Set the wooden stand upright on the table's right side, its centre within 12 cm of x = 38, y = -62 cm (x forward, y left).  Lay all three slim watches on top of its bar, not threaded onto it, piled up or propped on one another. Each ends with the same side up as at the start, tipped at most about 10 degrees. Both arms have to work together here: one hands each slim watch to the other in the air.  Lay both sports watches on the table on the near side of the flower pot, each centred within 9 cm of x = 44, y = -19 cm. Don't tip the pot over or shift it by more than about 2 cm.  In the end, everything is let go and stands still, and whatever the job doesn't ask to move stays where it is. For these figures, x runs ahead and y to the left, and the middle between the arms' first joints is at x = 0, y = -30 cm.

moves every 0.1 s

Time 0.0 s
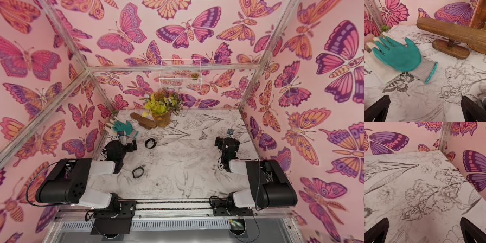C550 R570671360531540586595492470095 L402675359490542590599505509096

L506490515497492490490
L511481529494484479490
L516473544492478471494
L515474547491473466500
L513494541486470464500
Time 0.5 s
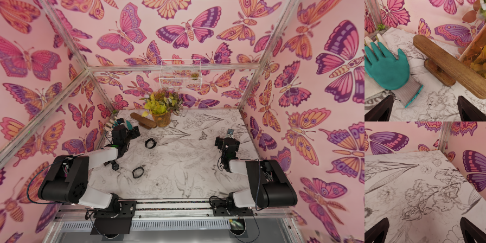C550 R570671360531540586595492470095 L408663375487546588594479526087

L513514537481470463500
L514523535479470462500
L515521537481470462500
L517518538483469462500
L520517538483470463500
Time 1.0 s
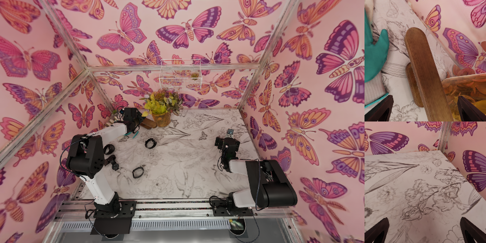C550 R570671360531540586595492470095 L414665397485567573562449559087

L516517520486478473500
L510516502489487483500
L505515488491493491500
L503510491494496495500
L503505496497498497500
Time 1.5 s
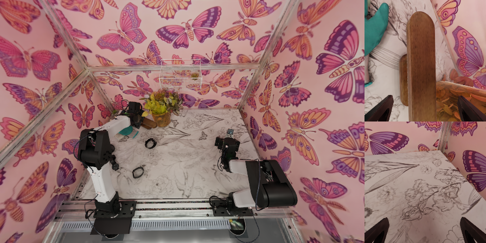C550 R570671360531540586595492470095 L417668400488575565543445572087

L503503498
L503502499
L503502499
L503503499
L503502499
L503502499
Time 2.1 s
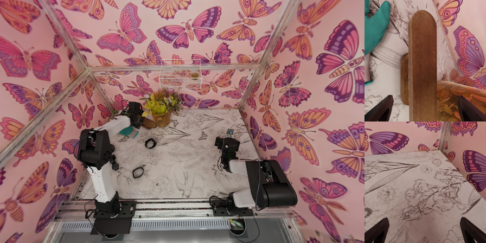C550 R570671360531540586595492470095 L417668400488576564542445573087

L503502499
L503502500
L503502500
L503502500
L502502500
L502502500
L502501500
L502501500
L502501500
L502501500
L502501500
L502501500
L502501500
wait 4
L500507508
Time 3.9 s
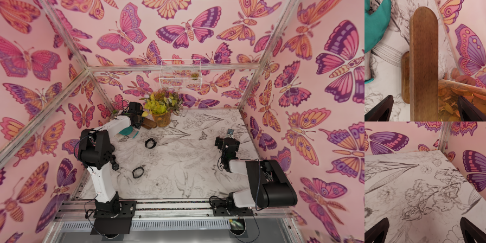C550 R570671360531540586595492470095 L417669399489577563542446573087

L499515514500499500500
L498520517
L498519516
L497512515502498500500
L497501514504498500500
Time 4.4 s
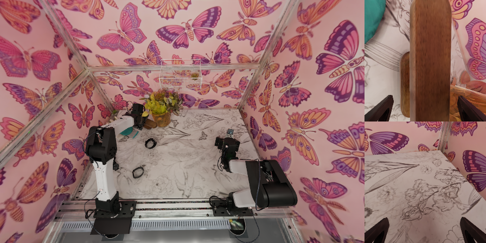C550 R570671360531540586595492470095 L418678403488579560542449575087

L496498513504498500500
L495499512504498500500
L495502512504498500500
L495504511503498500500
L495504511503498500500
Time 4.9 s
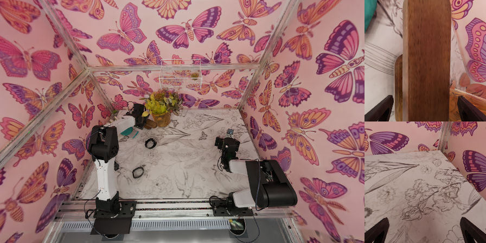C550 R570671360531540586595492470095 L418680406488578561541448575087

L495502512503498501500
L496500510503498501500
L495498508503498501500
L494496505503498501500
L494496505503498501500
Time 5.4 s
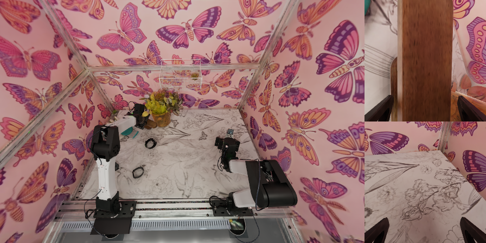C550 R570671360531540586595492470095 L418682407488578561541448575087

L494496505503498501500
L494496505503498501500
L494496505503498501500
L494496505503498501500
L495496504503499501500
L496497503
L497499501
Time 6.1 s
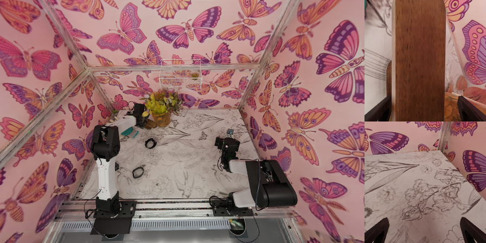C550 R570671360531540586595492470095 L418680409488577563540446574087

L497500499
L497501499
L497501498
L497501498
L497501498
L497501498
L497502498
L497502498
L497501498
L497502498
L497502498
L497502498
L497502498
L497502498
L497502498
L498502498499499500460
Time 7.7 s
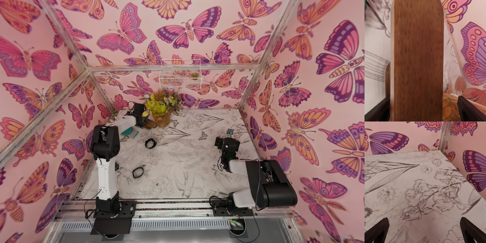C550 R570671360531540586595492470095 L418680409487576564540445573078

L498502498499500500460
L499502498499500500460
L501501498499500500460
L501501498499500500460
L501501498499500500460
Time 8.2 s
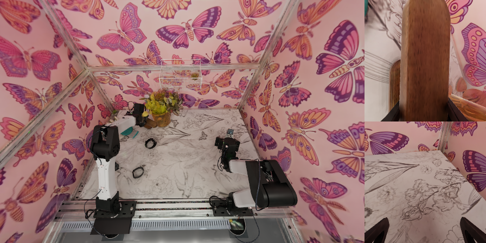C550 R570671360531540586595492470095 L417680409487576564540445574049

L500501498
L500501498
R509490484496494502500 L501484498499503500490
R518481467492488504500 L501467498499505500490
R525472454489482506500 L502449496499508500490
R521475450486477507500 L503433495501511500490
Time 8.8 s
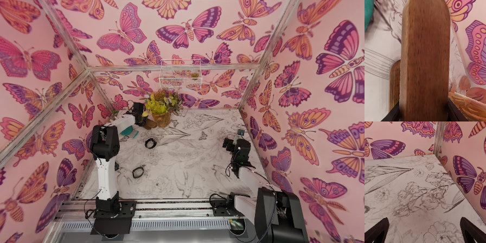C550 R581660350526540588596494474095 L417679407488580559542450576049

R510490448479472508500 L508426479504515499490
R503492449477468510500 L514422462507518498490
R490497464483473509500 L519431444508520498490
R479502479489478508500 L522446436507521498490
R471508491494483506500 L525459435507522498490
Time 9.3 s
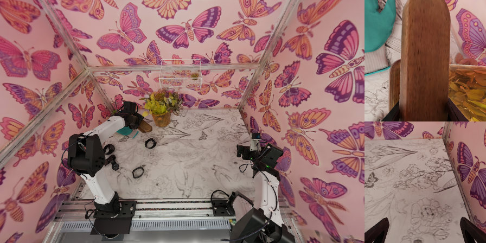C550 R587656336505558581600499494095 L418663387499581559554451569049

R481502496497489504500 L528464438507522498490
R490496499500493502500 L538464443509524497490
R494493501501495501500 L545462446510525497490
R496492502502497500500 L556465453509525496490
R497491503502497500500 L564471458508525496490
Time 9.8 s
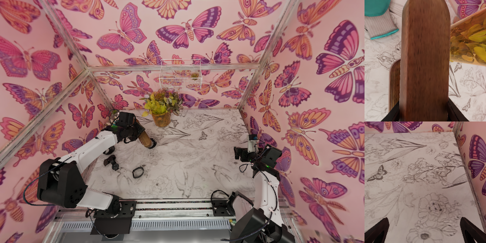C550 R584658335499561580600502500095 L431657362514580559569449552049

R498491503502498500500 L572479470506524497490
R499491503502498500500 L576485476504523497490
R499491503503498499500 L577487485504520497490
R499491503502498499500 L577488491504519496490
R499491503502498499500 L579486498505517495490
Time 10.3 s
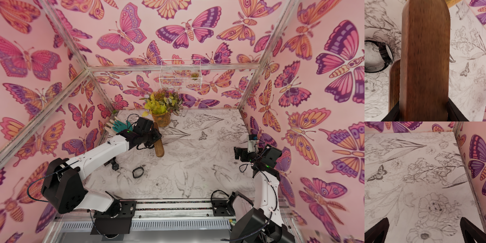C550 R584658335499561580600502500095 L460659351530581550582451530049

R499491503502498500500 L579482502506516494490
R499491503502498500500 L581481505507515493490
R499491503502498500500 L582481508507515492490
R499491503503498500500 L582485510507516492490
R499490503503498499500 L582487511506516492490
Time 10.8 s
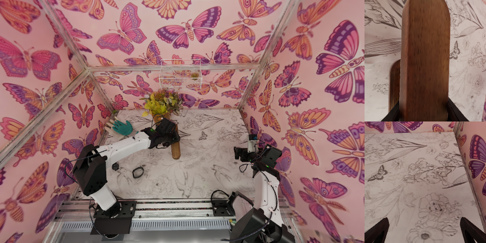C550 R584658335498561580600502501095 L489663351539582542586451513049

R499491503502498499500 L583490511506517492490
R499491503502498499500 L584492512506519492490
R500491503 L581493510505519492490
R500492503 L578494509505520493490
R499492502 L570494505504518494490
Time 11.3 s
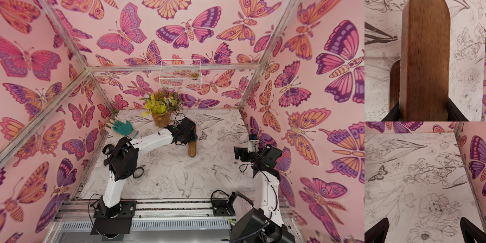C550 R584658335498560580600502501095 L517670357549580536586449497049

R499492502 L563495501503518494490
R499492502 L557496498502517495490
R500492503 L553497497501516495490
R500492503 L546499497501514495490
R500493502 L539501495501513496490
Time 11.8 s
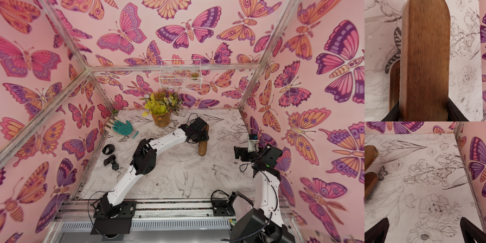C550 R584657335498560580600502501095 L536676361555578529584447484049

R499495502 L527503493501510497490
R499495502 L520503493501508496490
R499495502 L514502493501506496490
R500495501 L513504494501506496490
R500495501 L513504494501505496490
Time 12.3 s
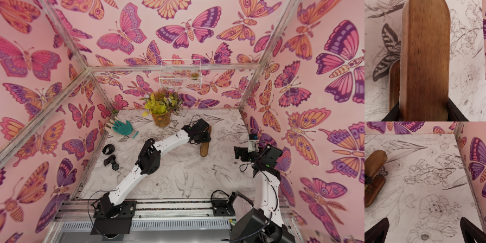C550 R584657335498560580600502501095 L540680361556578527583447481049

R500496501 L512503493501505496490
R499496501 L510503492500505497490
R499496501 L509503491500505498490
R500496501 L507503490499505498490
R500496501 L507503490499505498490
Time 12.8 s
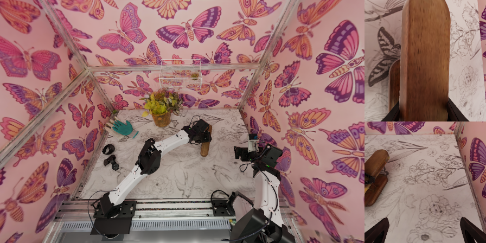C550 R584657335498560580600502502095 L541680362558576528581446479049

R500496501 L507503490499505499490
R500496501 L505503489498504500490
R500496501 L505502489498504500490
R500496501 L505503489498504500490
R500497501 L505503489498504500490
L505502489498504500490
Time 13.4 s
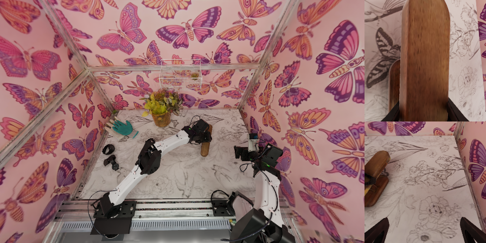C550 R584656335498559581600501502095 L541680362559576528581445479049

L505503489498504500490
L505502489498504500490
L505503489498504500490
L505503489498504500490
L505503489498504500490
L505503489498504500490
L505503489498504500490
L504503489498504500490
L504502490498504500490
L504502490498504500490
L503502491498503500490
L503502492498503500490
L503502492498503500490
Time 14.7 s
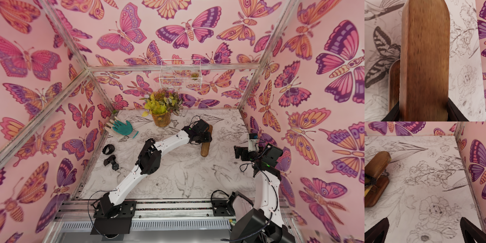C550 R584656335497559581600501502095 L542680361559576528581445478049

L503502492498503500538
L503503492498503500538
L503502492498502500532
L501502497
L498502501
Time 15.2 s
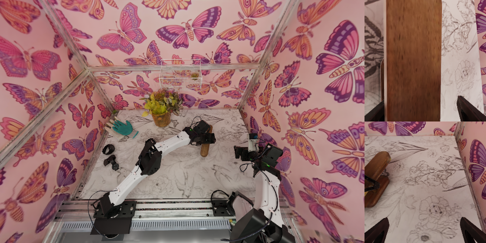C550 R584656335497559581600501502095 L543680358561576524579444476085

L496502504
L496502504
L496502504
L496502505
L490489502
L483476499
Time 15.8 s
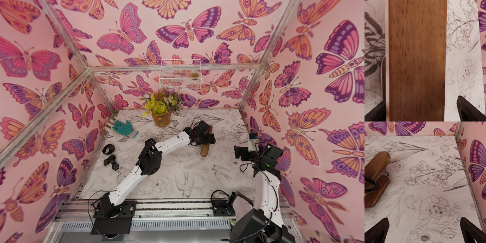C550 R584656335497559581600501502095 L542683357559577523580445477085

L477462497
L476443498503499498500
L468437499503495497500
L458439500501492497500
L440455501496484499500
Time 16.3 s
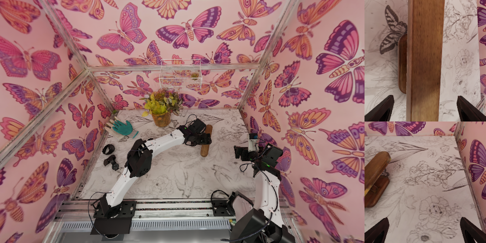C550 R584656335497559581600501502095 L531671351557580521582447480085

L431467503493478500500
L425477503491474501500
L426479504491472500500
L426479504491472500500
L425479503491471500500
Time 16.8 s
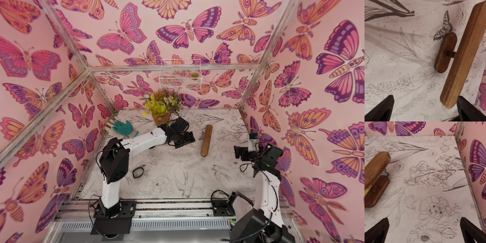C550 R584656335497559581600501502095 L503668348547585522586450511085

L424480501491471501500
L422483498490471503500
L421486496489471503500
L420489494488471504500
L419492492488469504500
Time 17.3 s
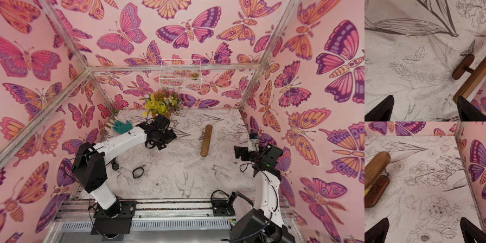C550 R584656335497559581600501502095 L478664347539589523579455541085

L420494490488468503500
L420496488487466502500
L420497487487464502500
L421499486487462501500
L422500484488461501500
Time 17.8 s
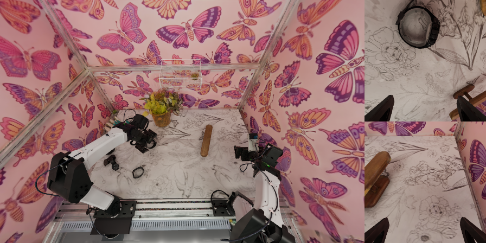C550 R584656335497559581600501502095 L445664343527594522552467579085

L422502483488460500500
L423502482488459500500
L423503482487459500500
L425503480487459500500
L426503479487459500500
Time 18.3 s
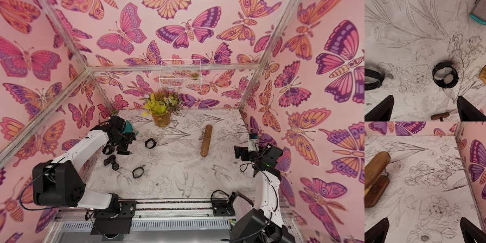C550 R584656335497559581600501502095 L416666340518596520505479598085

L427503477486459500500
L427503477486460500500
L427504477485460500500
L429505480486461500500
L431505481486462500500
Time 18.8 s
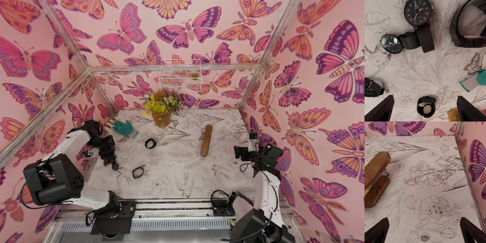C550 R584656335497559581600501502095 L387670334513598513456494590085

L446514481489471501500
L459523480491479501500
L478518484493488501500
L488511488495493502500
L493503493497496502500
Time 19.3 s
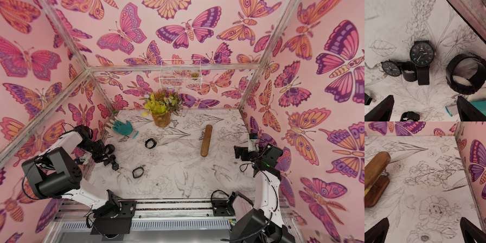C550 R584656335497559581600501502095 L375676331512599509440501580085

L494500492497496502500
L495500491497496502500
L496500491496496502500
L496500490496496502500
L496500490496496502500
L495500490496496502500
L496500490496496501500
L496500490496496501500
L496500490496496501500
L496500490496496501500
L496500490496496501500
L497500491497496501500
L498500492497497501500
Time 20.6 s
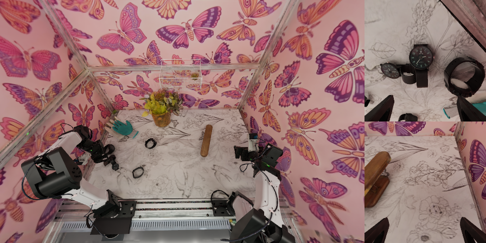C550 R584656335497559581600501502095 L374676330511599508437500578085

L500500494
L500499496
L501499496
L501499496
L501499496
L501498497
L501498497
L501498497
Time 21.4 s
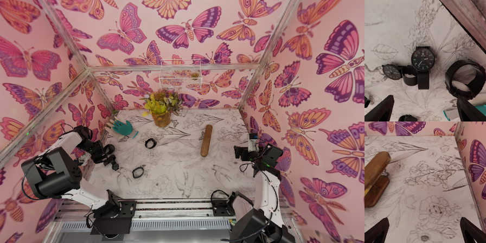C550 R584656335497559581600501502095 L374676330510599507437501577085

L501498498
L501498498
L500498498
L500498499
hold
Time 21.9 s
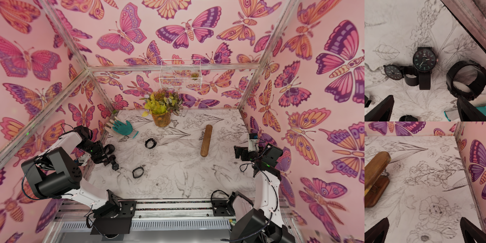C550 R584656335497559581600501502095 L374676329510599506436502577085

hold
hold
L495506495501500500470
L490514491501500500470
L487522490501501501482
L486523494502503501500
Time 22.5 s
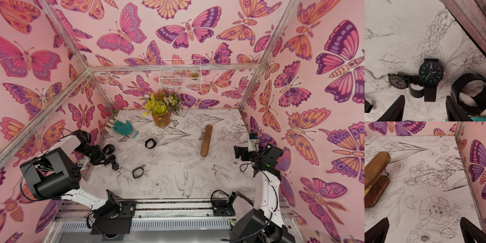C550 R584656335497559581600501502095 L372680324512599504434505575056

L489517501503504502500
L491518504503504502500
L494519506503504501500
L495521504502503501500
L495517505501503501500
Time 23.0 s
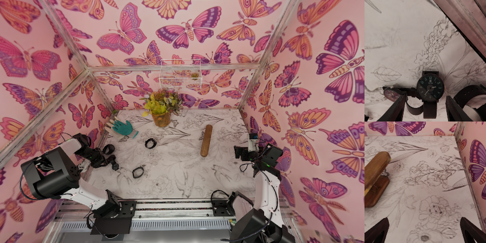C550 R584656335497559581600501502095 L371686323511599505435503576056

L496514506502502501500
L496513506502502501500
L497515504
L497515504
L497516504
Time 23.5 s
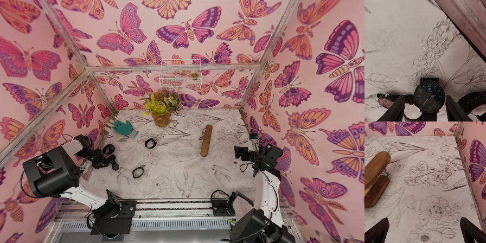C550 R584656335497559581600501502095 L370689324510599506435502576056

L497513504
L497511504
L497508504
L497507504
L498506503
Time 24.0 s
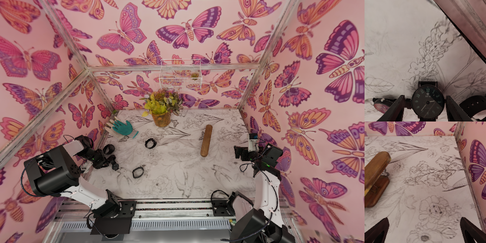C550 R584656335497559581600501502095 L370691324510599507435501576056

L498506502
L499505502
L499504502
L499504502
L499504502
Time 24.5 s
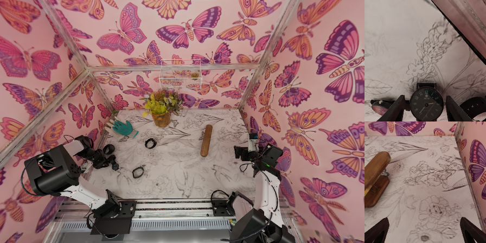C550 R584656335497559581600501502095 L370691324510599507435501576056

L499504501
L500503501
L500502501
hold
hold
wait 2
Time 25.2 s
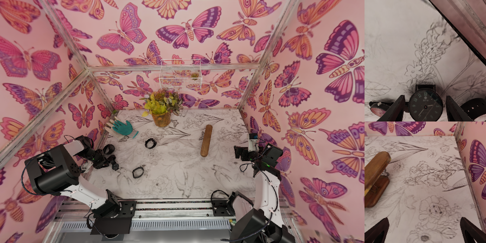C550 R584656335497559581600501502095 L370692325509599507436501577056

R500500500500500500460 L500501501500501499460
R500500500500500500460 L500501500500501499460
R500500500500500500473 L500500500500501499461
R500500500500500500493 L500500500500500499461
L500500500500500500461
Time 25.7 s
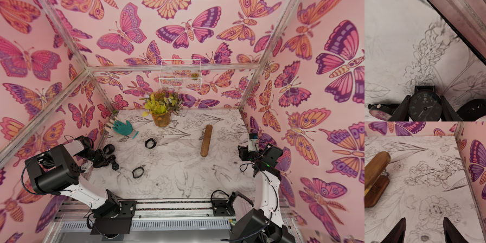C550 R584656335497559581600501502051 L370692325510599507437501578040

hold
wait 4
R480500497501499500500 L498483502
R460500494501497500500 L495466504
R444502490501497501500 L497448507500503500490
R445509486499500503500 L499437509501506500490
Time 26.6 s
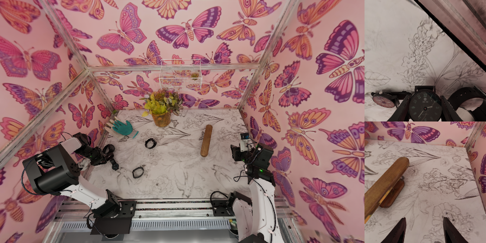C550 R569652335490553584599497513050 L368685327510599507437501578040

R450516484496504504500 L525448505500519500490
R454519484494506504500 L549463500498530499490
R457518486494508503500 L569479497497540498490
R460517487494510502500 L572487496497543499490
R464515488496512500500 L568491495498543499490
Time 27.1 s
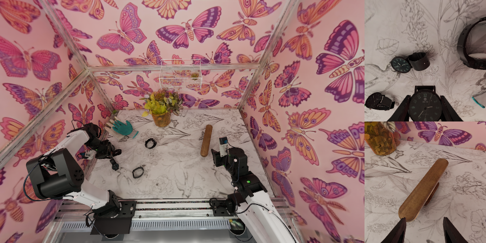C550 R540652329477552582596501527050 L387675330512599502475501597040

R466513491498513499500 L566491497500543499490
R469512494499514499500 L564490499501542500490
R468506497502514500500 L564490499501542500490
R466497499506513502500 L564490500501543500490
R463490500508512503500 L563490501501543500490
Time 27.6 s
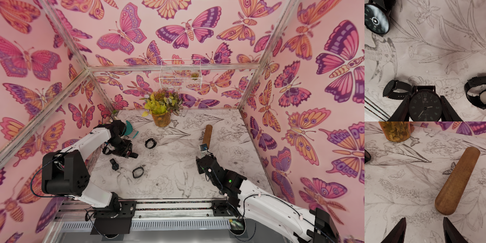C550 R519660322477559578596498529050 L414674330511599494532502595040

R462488500509511505500 L562489505501542500490
R461490499509510505500 L562491507501542500490
R462494497508509505500 L562491506501542500490
R462494496508508505500 L561492505500543500490
R462495496508507505500 L561491504500542500490
